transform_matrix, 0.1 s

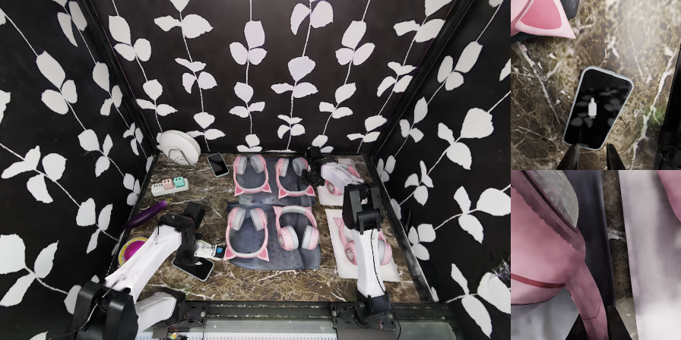R 540 -213 27, 38 -5 -92, -15 -99 -1, 14. L 163 261 89, 0 1 -100, -100 10 0, 27. Camera -109 58 897, 64 -1 -77, 0 -100 2
right matrix: 0.912 -0.154 0.381 0.540 -0.147 -0.988 -0.048 -0.213 0.384 -0.013 -0.923 0.027; gripper: 0.014
left matrix: -0.098 -0.995 -0.001 0.163 -0.995 0.098 0.008 0.261 -0.007 0.002 -1.000 0.089; gripper: 0.027

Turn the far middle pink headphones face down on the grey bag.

right matrix: 0.910 -0.153 0.384 0.539 -0.150 -0.988 -0.039 -0.212 0.386 -0.022 -0.922 0.041; gripper: 0.000
left matrix: -0.098 -0.995 -0.005 0.162 -0.995 0.098 0.007 0.261 -0.006 0.005 -1.000 0.102; gripper: 0.028
